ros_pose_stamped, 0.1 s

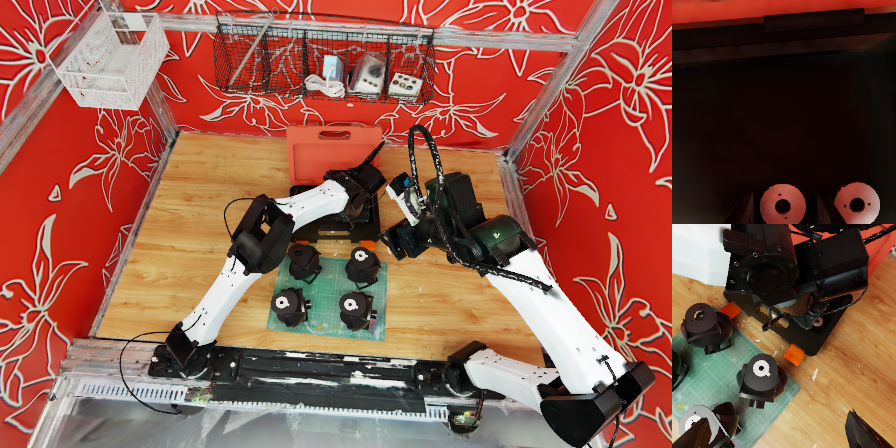R 246 -131 271, 51 44 -74, 65 -76 0, 78. L 444 -38 19, 41 -2 -91, -2 -100 1, 37. Camera -153 -9 897, 54 1 -84, 6 -100 2
right_pose: {position: {x: 0.2458, y: -0.1309, z: 0.2713}, orientation: {x: -0.874, y: -0.325, z: -0.339, w: 0.125}}
right_gripper: {position: 0.0779}
left_pose: {position: {x: 0.4439, y: -0.0376, z: 0.0190}, orientation: {x: 0.978, y: -0.011, z: 0.209, w: 0.006}}
left_gripper: {position: 0.0370}

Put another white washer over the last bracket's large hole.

right_pose: {position: {x: 0.2457, y: -0.1308, z: 0.2711}, orientation: {x: -0.874, y: -0.325, z: -0.339, w: 0.125}}
right_gripper: {position: 0.0777}
left_pose: {position: {x: 0.4437, y: -0.0366, z: 0.0162}, orientation: {x: 0.978, y: -0.012, z: 0.208, w: 0.001}}
left_gripper: {position: 0.0217}
